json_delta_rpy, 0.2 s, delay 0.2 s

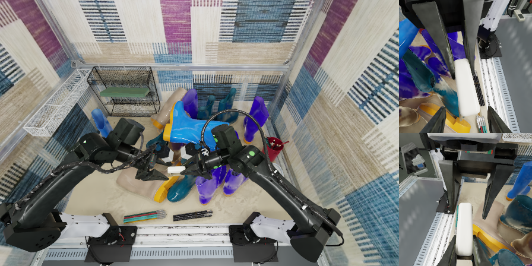R 142 -19 340, -12 92 -38, 99 13 0, 18. L 141 40 335, -6 -75 -65, -100 7 1, 49. Camera -133 -68 868, 64 -1 -77, -1 -100 1

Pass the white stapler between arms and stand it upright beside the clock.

{"right": {"position": {"x": 3.8, "y": -23.8, "z": 1.5}, "rotation": {"roll": -1.9, "pitch": 0.1, "yaw": -4.7}, "grip": 0.05}, "left": {"grip": 0.54}}
